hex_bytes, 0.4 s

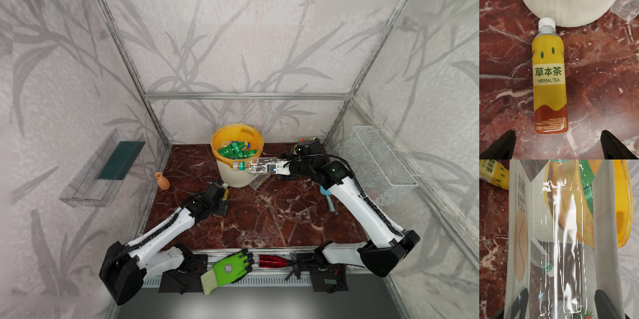R 168 576 442, -49 65 58, -2 -68 73, 60. L -97 761 350, 15 85 50, 97 -4 -24, 76. Camera 888, 1 77 64, 100 -1 0

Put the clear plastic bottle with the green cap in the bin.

8358807FC7957F881467A75E80586A8377C87CA2EA
